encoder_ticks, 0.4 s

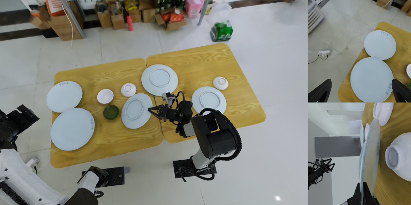R joints 9 103 19 70 -59 77, 294 -36 96, 35 93 -12, -3 -12 -99, 4. L joints 45 70 82 -59 6 6, 237 446 294, 55 41 -73, 60 -80 0, 94. Camera 48 -29 802, 37 -4 -93, -11 -99 0
2154,3218,2268,2841,1375,2927,4,2562,2843,2980,1375,2113,2122,94

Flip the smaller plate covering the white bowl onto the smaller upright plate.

2165,3214,2256,2882,1380,2976,0,2562,2843,2980,1375,2113,2122,94
